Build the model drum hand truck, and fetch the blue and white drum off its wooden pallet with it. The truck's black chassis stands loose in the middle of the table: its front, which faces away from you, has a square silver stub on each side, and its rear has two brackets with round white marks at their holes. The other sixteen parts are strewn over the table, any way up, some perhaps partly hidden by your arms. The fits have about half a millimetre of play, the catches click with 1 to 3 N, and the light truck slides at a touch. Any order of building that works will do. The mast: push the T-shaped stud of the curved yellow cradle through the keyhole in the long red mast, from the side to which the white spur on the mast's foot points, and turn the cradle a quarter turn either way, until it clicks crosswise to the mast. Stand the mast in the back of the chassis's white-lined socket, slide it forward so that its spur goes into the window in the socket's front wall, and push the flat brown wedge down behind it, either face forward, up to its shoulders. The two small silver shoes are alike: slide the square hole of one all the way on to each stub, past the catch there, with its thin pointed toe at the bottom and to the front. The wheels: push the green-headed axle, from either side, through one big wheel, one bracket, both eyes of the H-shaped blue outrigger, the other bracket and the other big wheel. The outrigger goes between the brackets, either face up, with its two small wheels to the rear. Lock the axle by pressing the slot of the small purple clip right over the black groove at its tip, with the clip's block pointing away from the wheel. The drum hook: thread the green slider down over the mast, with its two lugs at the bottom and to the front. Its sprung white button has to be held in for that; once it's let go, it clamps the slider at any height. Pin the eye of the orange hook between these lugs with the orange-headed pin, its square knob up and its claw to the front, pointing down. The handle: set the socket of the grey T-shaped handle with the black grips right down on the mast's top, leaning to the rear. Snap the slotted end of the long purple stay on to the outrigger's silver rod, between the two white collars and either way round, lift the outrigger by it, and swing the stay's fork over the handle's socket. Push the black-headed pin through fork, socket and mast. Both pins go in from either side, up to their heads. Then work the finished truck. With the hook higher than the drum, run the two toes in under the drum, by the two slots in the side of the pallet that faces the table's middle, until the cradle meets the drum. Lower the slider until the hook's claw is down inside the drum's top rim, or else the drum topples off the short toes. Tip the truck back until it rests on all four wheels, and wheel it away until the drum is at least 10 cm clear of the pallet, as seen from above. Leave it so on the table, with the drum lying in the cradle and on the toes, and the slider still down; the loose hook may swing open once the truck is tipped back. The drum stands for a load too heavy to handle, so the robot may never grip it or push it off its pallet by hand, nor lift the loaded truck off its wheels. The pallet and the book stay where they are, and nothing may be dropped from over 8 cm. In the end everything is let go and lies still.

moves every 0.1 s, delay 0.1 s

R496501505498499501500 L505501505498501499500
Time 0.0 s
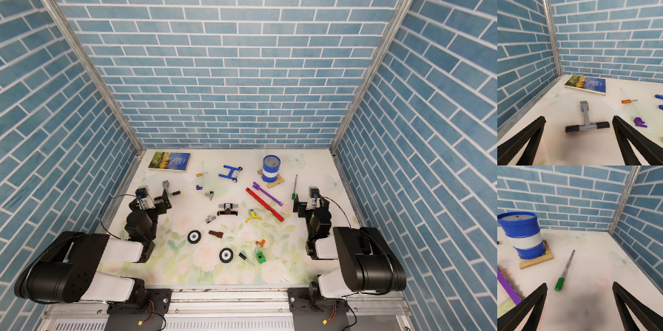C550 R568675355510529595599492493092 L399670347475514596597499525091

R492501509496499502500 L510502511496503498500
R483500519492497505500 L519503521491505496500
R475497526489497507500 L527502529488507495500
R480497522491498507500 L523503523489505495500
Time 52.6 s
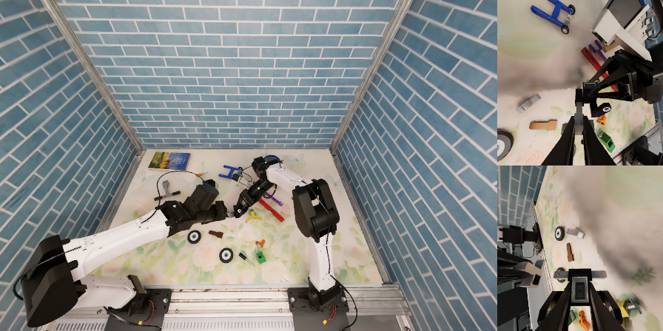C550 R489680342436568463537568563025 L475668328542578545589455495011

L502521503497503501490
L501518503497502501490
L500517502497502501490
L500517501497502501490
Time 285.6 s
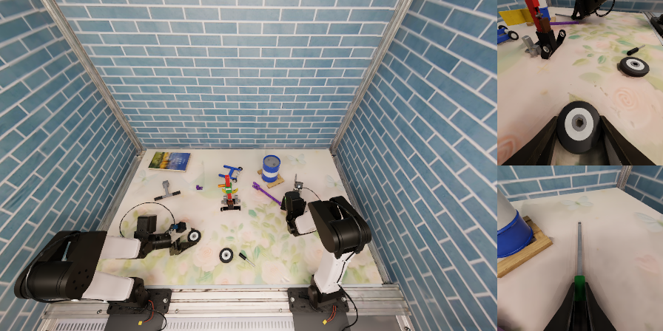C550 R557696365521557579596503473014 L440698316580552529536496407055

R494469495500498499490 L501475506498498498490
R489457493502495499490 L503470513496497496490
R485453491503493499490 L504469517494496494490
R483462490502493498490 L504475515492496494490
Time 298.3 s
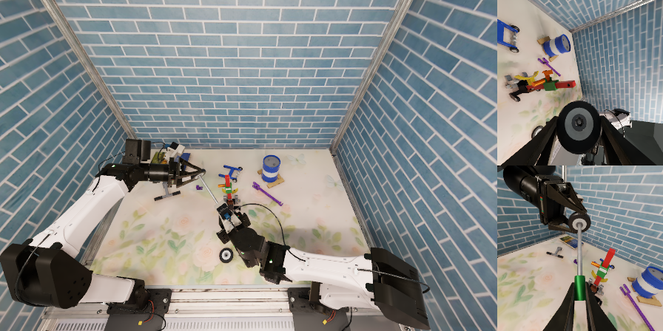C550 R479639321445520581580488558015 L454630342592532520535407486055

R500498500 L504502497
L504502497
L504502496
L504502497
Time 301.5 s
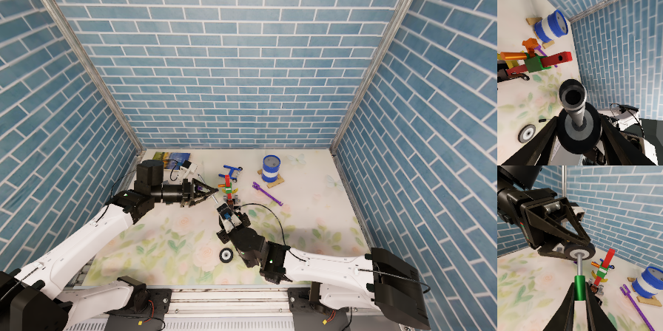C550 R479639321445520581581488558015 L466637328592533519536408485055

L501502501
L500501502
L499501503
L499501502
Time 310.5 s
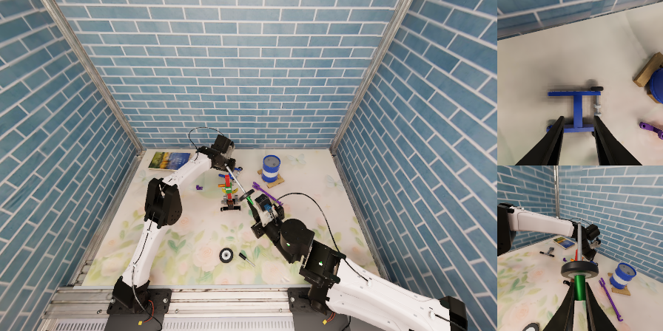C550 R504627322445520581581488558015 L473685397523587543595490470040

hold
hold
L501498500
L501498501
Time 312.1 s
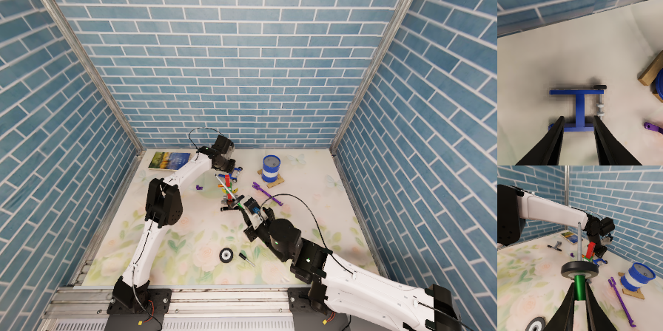C550 R493638320435527571571489569015 L472685397522588543595491470040

R464522485493484503500
R464526483492484502500
R465527480491483502500
R467526479492483503500
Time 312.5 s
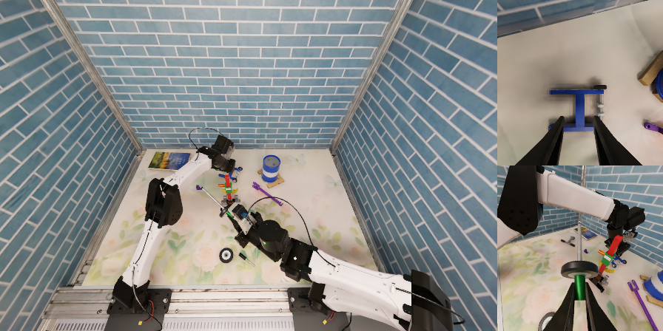C550 R483648316426534558560495580015 L472685397522588543595491470040

R469527477491483503500
R470528475491483502500
R472526475491484502500
R475527473491484502500
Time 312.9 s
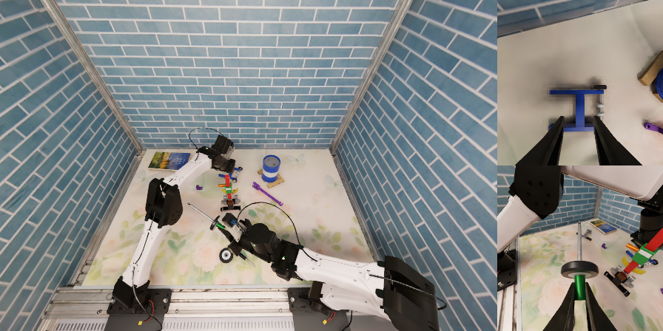C550 R475658310418539543547502588015 L472685397522588543595491470040

R477528471490483502500
R480527471490484502500
R482527469489484502500
R484528467489483502500
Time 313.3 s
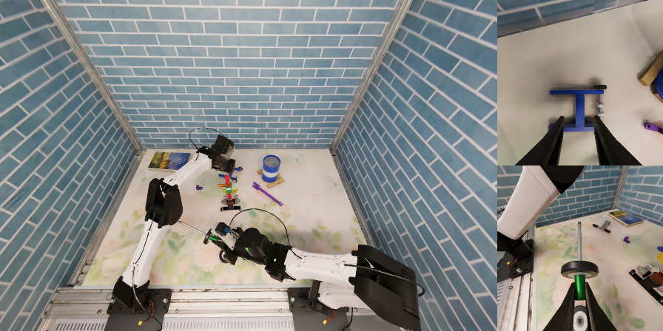C550 R470667303414543528535509593015 L472685397522588543595491470040

R485525469490484501500
R488527467489484501500
R490526465488484501500
R493525466489485500500
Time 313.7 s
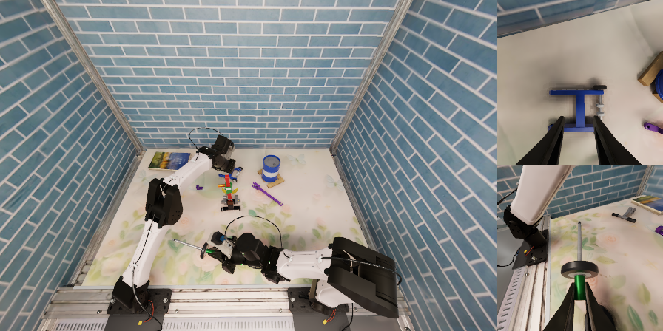C550 R467679294412547509520520596015 L472685397522588543595491470040

R495526468489483499500
R495527470490482498500
R494523486495481495500
R493518501500480493500
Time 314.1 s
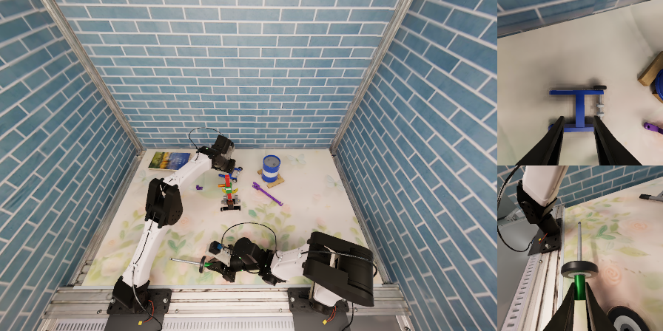C550 R465688287414551491506527596015 L472685397522588543595491470040

R491503522506480493500
R493497532508480493500
R501503524507482491500
R510505518504481490500
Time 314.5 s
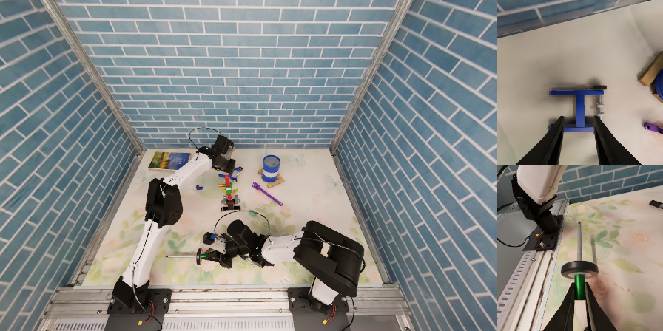C550 R460682300415552488496516599015 L472685397522588543595491470040

R516505515502480489500
R516500517501481491500
R520487524500481494500
R526480524499479497500
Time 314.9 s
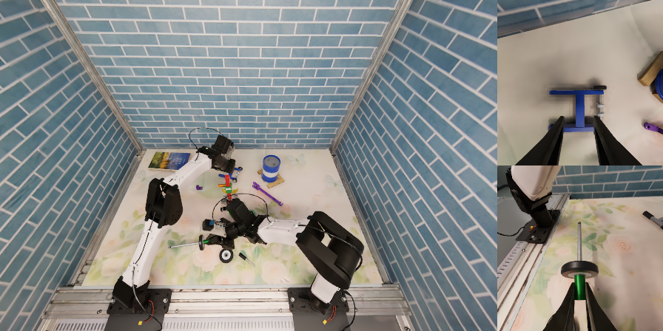C550 R462678311420558482483507598015 L472685397522588543595491470040

R532471522497480500500
R535465517496480503500
R537473507493484503500
R536480503490487502500
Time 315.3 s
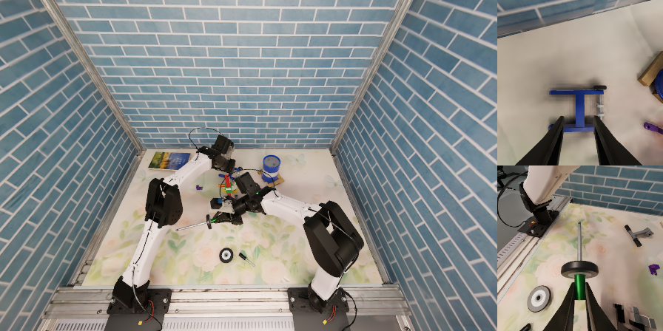C550 R470664326420556478471497596015 L472685397522588543595491470040

R531490496488490501500
R532501499487494499500
R533507502487498498500
R534510505487500498500
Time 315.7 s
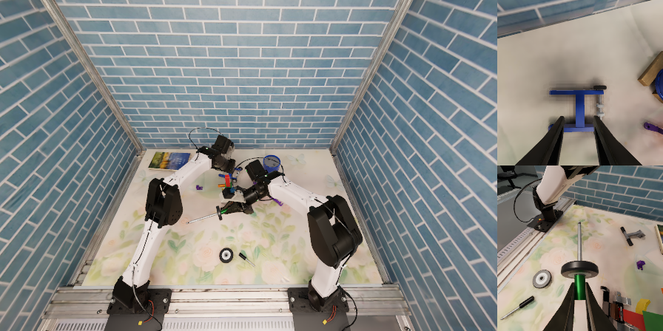C550 R479663332422556474468499595015 L472685397522588543595491470040

R535512507488502497500
R535512506488503498500
R536513506487503497500
R538514506487504497500
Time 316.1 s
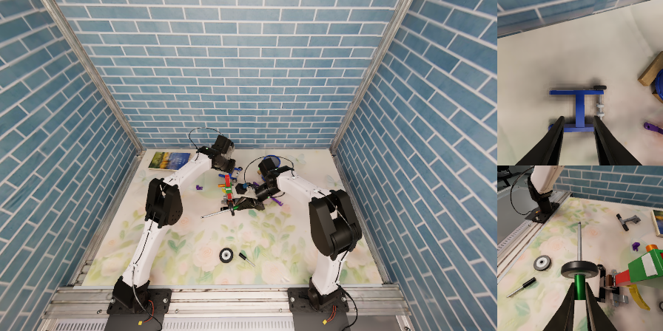C550 R492668340422558477474503596015 L472685397522588543595491470040

R539514505486504497500
R540514502486504497500
R541513500486504498500
R542513498485504498500
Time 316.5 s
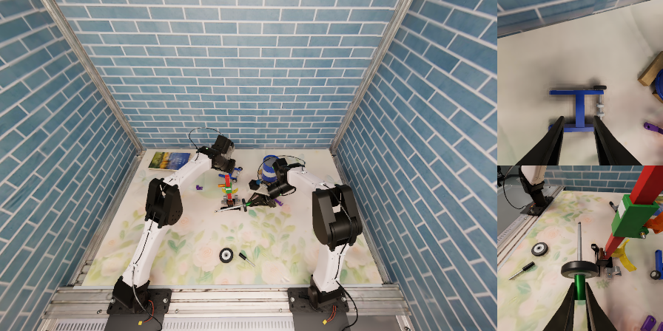C550 R504673345422559480480507598015 L472685397522588543595491470040

R542512496485504498500
R542510493484504499500
R543508490484505500500
R542507488483505501500
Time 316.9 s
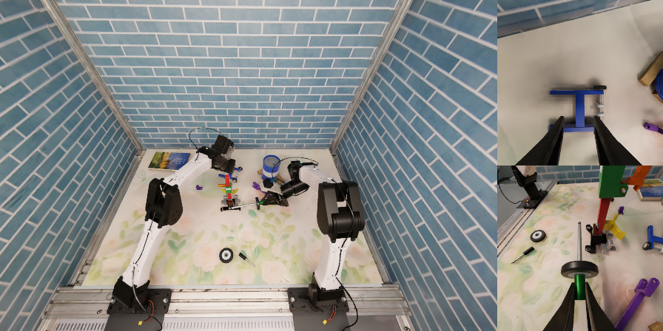C550 R518677349422560483487511599015 L472685397522588543595491470040

R540509489483505503500
R535510489483504504500
R526508488483502504500
R512508490484501504500
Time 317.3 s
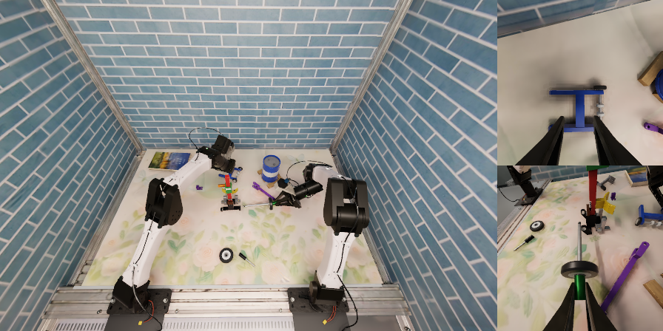C550 R532683351421559485494516598015 L472685397522588543595491470040

R501507492486500504500
R496507493486500504500
R494506494487501504500
R494504494488501504500
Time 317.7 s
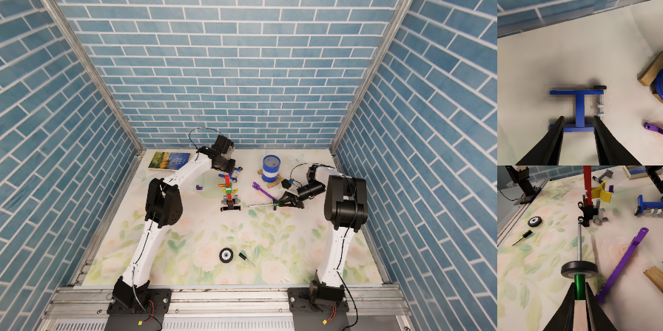C550 R534687352421559484494518598015 L472685397522588543595491470040

R493502494488501504500
R491501494488501504500
R490502494488501504500
R490502494487501504500
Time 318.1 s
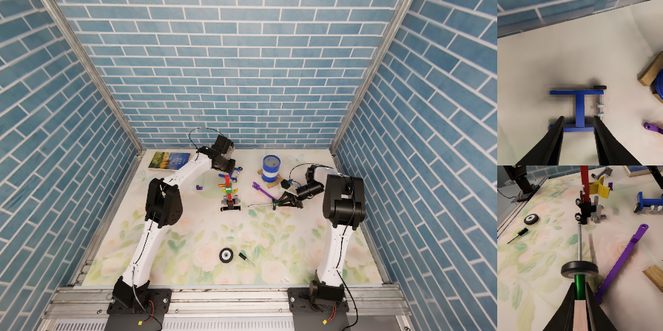C550 R533689354421559484494518598015 L472685397522588543595491470040

R491501493487501504500
R492499492487501505500
R493497490487501505500
R493495489487501505500
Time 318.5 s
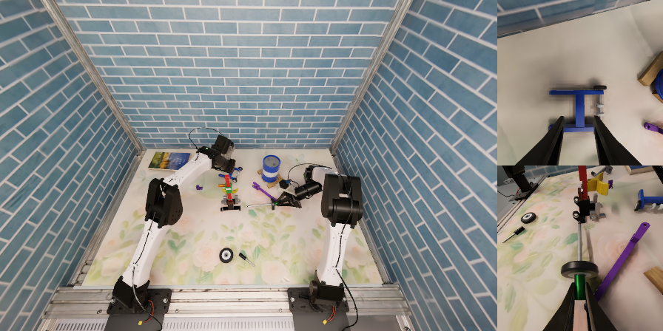C550 R533691355421559484494518598015 L472685397522588543595491470040

R493495488487502505500
R493494488487502505500
R493494488487502505500
R493494488487501504500
R495494489489501503500
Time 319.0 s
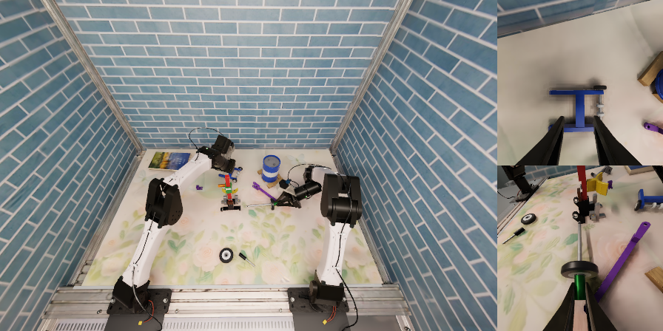C550 R532691354420557483494521598015 L472685397522588543595491470040

R496493490491501502500
R498493492493501502500
R499495494495500501500
R500497496
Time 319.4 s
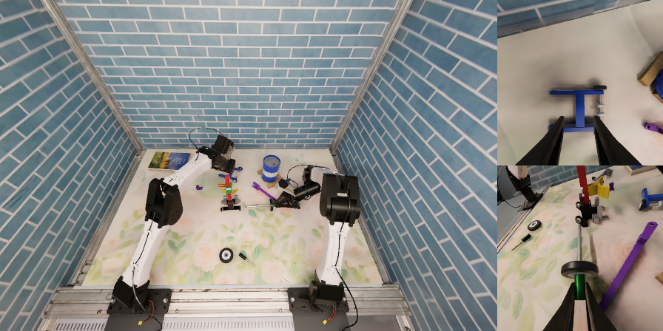C550 R531690352418554479494528596015 L472685397522588543595491470040

hold
hold
hold
hold
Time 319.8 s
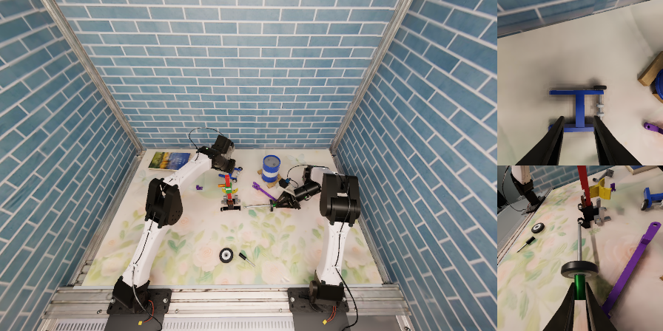C550 R531689352418553478494529595015 L472685397522588543595491470040

R501502501
R501502501
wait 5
L501504499
L501508498
L502515498
L503515499
L505511501
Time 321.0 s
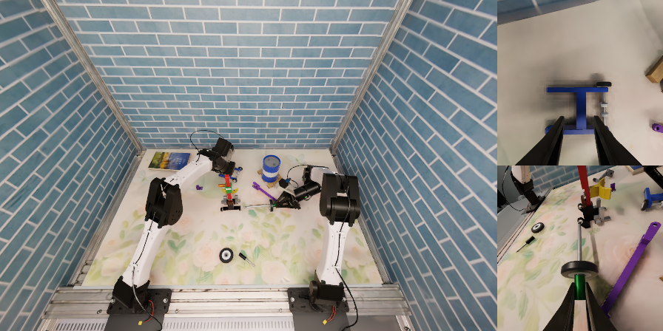C550 R531689352418553478494529595015 L472692396521589541595491470040

L505504502503500498500
L506502503503500498500
L506500504503500498500
L507499505503500498500
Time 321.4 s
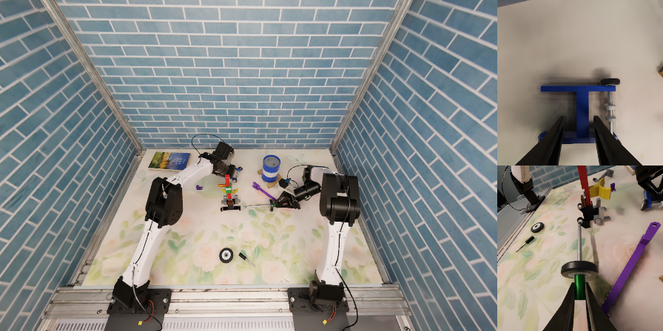C550 R531690352418554478494529596015 L472694396521588541595491470040

L506503504
L505504502
L505507502
L505508502
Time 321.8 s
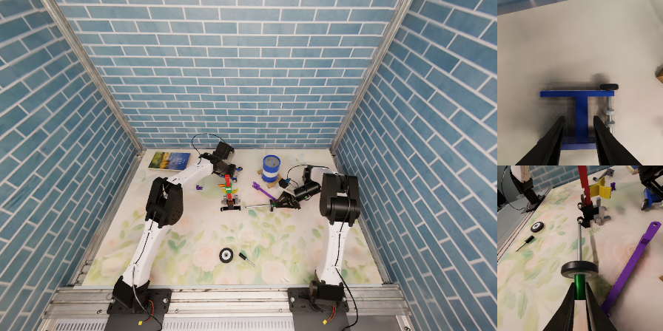C550 R531690352419554478494529596015 L472696397522588543595491470040

L505505501
L505501502
L504500501
L504500501
